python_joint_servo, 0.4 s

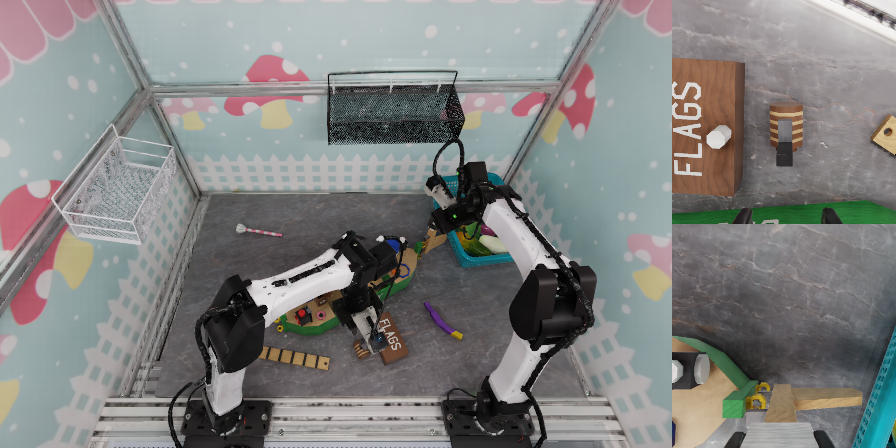R joints 5 106 96 -52 -12 -22, 451 -232 188, 44 24 -86, 49 -87 1, 30. L joints -55 110 95 -77 15 103, 170 -9 135, -23 -12 -97, -39 92 -3, 31. Camera -118 47 886, 63 0 -78, 0 -100 0
right.servo_j([0.085, 1.842, 1.681, -0.909, -0.206, -0.385])
right.gripper.move(0.030)
left.servo_j([-0.952, 1.916, 1.666, -1.350, 0.256, 1.803])
left.gripper.move(0.031)

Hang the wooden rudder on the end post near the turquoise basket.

right.servo_j([0.092, 1.841, 1.665, -0.897, -0.204, -0.369])
right.gripper.move(0.000)
left.gripper.move(0.030)
